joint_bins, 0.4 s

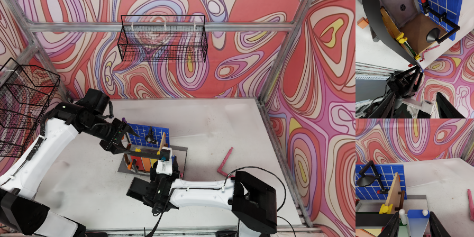R joints 74 97 63 -35 74 67, 249 -32 184, 95 -17 -26, -18 -98 0, 37. L joints -20 88 94 -76 35 -74, 268 101 270, 6 -63 -77, 73 -50 47, 54. Camera -120 -59 872, 64 -1 -77, -1 -100 0

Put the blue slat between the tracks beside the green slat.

128 128 128 128 128 128 107 128 128 128 128 128 128 160
